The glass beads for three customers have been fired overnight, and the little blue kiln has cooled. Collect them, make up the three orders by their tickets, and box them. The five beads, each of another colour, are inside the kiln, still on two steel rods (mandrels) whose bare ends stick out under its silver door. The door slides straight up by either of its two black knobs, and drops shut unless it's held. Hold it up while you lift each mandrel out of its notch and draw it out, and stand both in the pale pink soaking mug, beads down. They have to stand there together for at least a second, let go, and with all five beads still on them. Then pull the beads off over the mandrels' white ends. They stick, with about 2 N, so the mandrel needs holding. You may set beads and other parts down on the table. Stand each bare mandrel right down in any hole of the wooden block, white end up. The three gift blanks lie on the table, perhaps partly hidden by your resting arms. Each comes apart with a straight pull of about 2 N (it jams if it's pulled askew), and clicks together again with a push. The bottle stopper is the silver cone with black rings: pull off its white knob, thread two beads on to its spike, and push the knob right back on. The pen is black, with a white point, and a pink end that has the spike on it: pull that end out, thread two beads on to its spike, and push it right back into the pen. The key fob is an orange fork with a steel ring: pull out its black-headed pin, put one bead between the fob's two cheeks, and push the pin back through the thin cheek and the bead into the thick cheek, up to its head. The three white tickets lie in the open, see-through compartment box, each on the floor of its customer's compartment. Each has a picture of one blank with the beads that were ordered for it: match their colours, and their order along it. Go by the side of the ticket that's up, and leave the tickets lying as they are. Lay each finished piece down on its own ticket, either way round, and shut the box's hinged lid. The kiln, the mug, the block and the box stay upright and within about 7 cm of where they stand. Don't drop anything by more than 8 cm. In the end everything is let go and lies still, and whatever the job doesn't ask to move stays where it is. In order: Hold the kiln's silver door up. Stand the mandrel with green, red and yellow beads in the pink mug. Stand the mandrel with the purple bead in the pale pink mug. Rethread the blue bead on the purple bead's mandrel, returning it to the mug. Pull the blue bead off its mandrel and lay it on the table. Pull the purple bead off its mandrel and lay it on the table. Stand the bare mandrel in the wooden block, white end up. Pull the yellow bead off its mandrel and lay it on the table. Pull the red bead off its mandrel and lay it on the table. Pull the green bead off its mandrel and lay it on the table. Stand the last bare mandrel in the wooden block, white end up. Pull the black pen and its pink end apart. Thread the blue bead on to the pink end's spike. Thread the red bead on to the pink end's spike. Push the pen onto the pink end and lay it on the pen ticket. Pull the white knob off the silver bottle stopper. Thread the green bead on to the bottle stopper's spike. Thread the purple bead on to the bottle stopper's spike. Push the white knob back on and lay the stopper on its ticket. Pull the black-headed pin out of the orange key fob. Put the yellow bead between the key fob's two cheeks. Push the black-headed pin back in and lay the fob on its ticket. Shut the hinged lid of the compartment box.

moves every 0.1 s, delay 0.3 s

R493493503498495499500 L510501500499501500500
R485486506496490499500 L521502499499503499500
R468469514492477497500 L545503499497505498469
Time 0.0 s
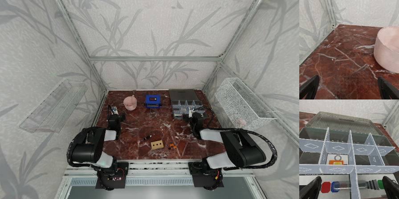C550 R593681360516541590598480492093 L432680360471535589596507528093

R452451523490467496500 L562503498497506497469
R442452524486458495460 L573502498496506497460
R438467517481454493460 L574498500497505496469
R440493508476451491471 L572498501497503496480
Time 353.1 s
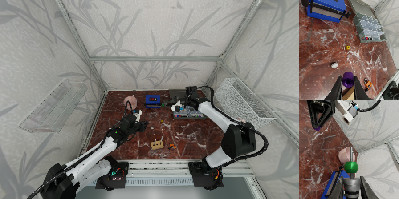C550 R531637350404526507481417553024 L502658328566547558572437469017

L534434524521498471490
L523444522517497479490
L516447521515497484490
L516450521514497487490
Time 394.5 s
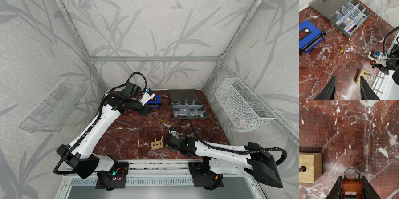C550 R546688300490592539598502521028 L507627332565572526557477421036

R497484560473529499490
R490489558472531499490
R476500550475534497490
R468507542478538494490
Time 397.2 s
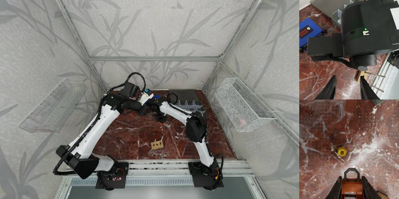C550 R531685340520598506573489433028 L502629332563573528560478423036

R499498496509506499490 L484511498516501497500
R496492496512506501490 L485509501517501497500
R496489497514508501490 L483510502519501496500
R499489496514508501490 L479516499518500497500
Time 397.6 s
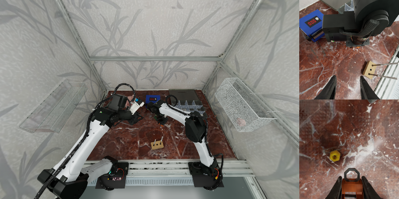C550 R533690337526596505570484430028 L490638325561570537563485423036

R499492495515510500490 L483511498517501497500
R500495493517511499490 L489503501517502497500
R500499495516510499490 L495496503513503497500
R499502497515509500490 L499492504510503498500
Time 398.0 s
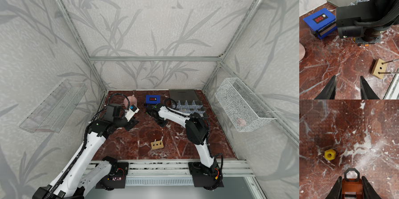C550 R533691334530595513565490425028 L483647323561563548565494424036

R497504502512507502490 L503489504507504499500
R498504504509505503490 L503491503505503499500
R497503505508503503490 L502493502504503499500
R497499504506502503490 L502493502504502499500
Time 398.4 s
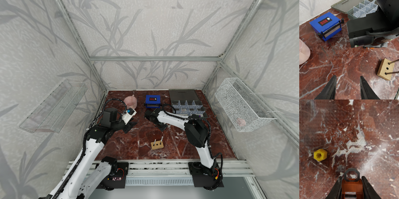C550 R534694332534592518560494420028 L481647324562559551565498424036

R497499504505501503490 L501494501503502499500
R497500503505501502490 L501495501
R498502502504501502490 L500496500
R498503502504501501490 L500497500
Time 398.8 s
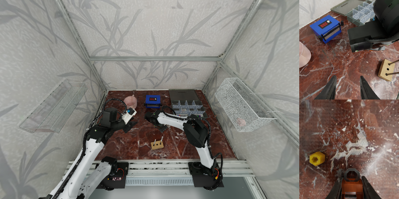C550 R534697333533592520558497419028 L482646324563558551563500422036

R498504502503501501490 L500497500
R499503501503501501490 L500497501
R500503500 L500498501
R500502500 L500497501
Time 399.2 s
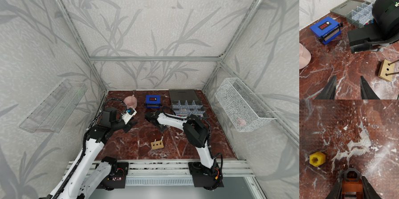C550 R533698333531592522558499419028 L482646324564557551562500422036

L500497501
L500498501
L500498500
hold
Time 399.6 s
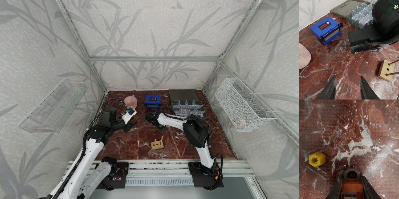C550 R533699333531592522558500419028 L482646324564557551562500422036

hold
hold
hold
hold
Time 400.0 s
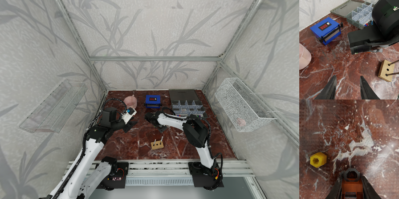C550 R533699333531592523558501418028 L482646324564557551562500422036

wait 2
R500499500500499500505
R500500500
R500500500500499500518
R499499500500500500518
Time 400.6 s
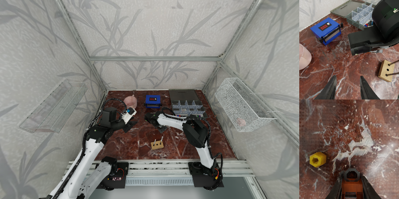C550 R533699333532592523558501418029 L482645324564557552562500422036

R499485500500500500512
R499471500
R499460500
R499453500
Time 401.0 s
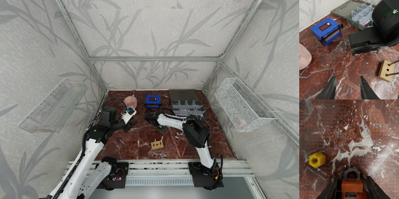C550 R533699333532592523558500418045 L482645324564557552562500422036

R501457500499493502500
R502465500496486503500
R502477500495474505500
R500487501493465508500
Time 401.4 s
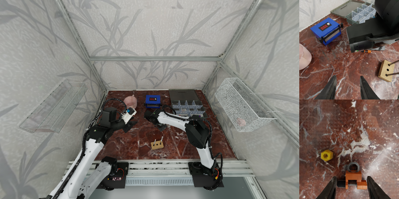C550 R532689334531592524558502419045 L482645324564557552562500422036

R498495501495458511506
R491497506498454514506
R485497507502452516500
R480494509505450518500
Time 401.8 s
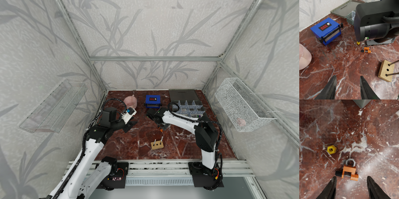C550 R535685332521594526578500437047 L482645324564557552562500422036

R478493510507449519500
R477491511509449519500
R475490511511449520500
R474489510512448520500
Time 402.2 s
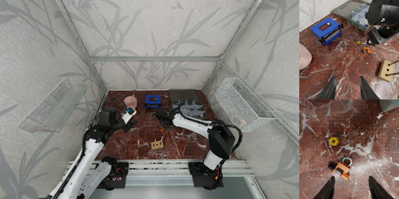C550 R537686331500596529597508476050 L482645324564557552563500422036

R474488508513447519500
R475486508514447519500
R475484506515447519500
R477483504516446520500
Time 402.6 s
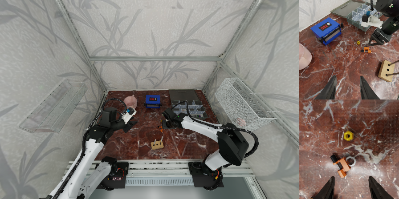C550 R537688332475593527596520520050 L482645324564557552563500422036

R478483502516446520500
R479485500516446519500
R480489498515446518500
R480491498515446517500
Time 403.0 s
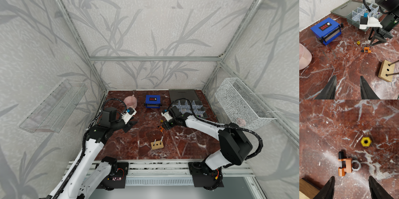C550 R535687333452586517571526566050 L482645324564557552563500422036

R482489498515446517500
R484488497514446517500
R487490494513447517500
R489493492512447516500
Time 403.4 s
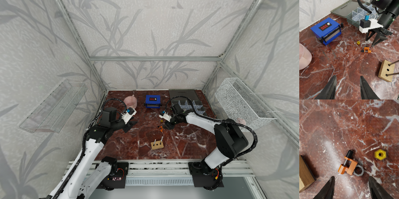C550 R534688333442582502535523591050 L482645324564557552563500422036

R492495489510448515500
R494496488509449514500
R496499487507457514500
R497502486504464513500
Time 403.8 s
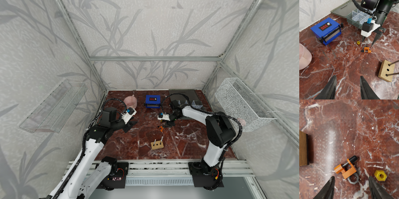C550 R531689334442579480479510597050 L482645324564557552563500422036

R497506486500476511500
R496509490498486509500
R495505493497493508500
R495500495496497507500
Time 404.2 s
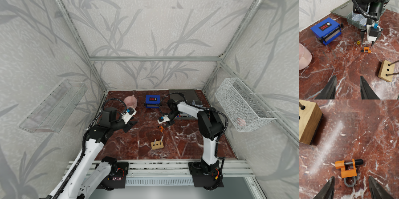C550 R532692332448578466448502585050 L482645324564557552563500422036

R495498496496499507500
R495498496495500506500
R494498496495500506500
R494498496494501506500
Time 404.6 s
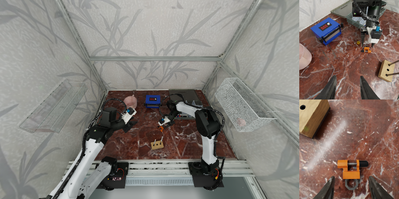C550 R532694332448578465444500583050 L482646324564557552563500422036

R495497496495501506500
R495496497496501505500
R497495498497501503500
R499497499
